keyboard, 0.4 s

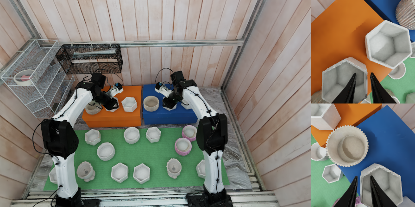R 47 725 603, -42 85 30, 59 0 81, 30. L -245 729 598, 32 89 32, 72 -2 -69, 29. Camera 885, -1 77 64, 100 1 0

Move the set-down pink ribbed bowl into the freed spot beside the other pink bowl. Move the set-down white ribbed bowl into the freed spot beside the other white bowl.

R> d20 r30 s27 q2 L> a15 r34 s27
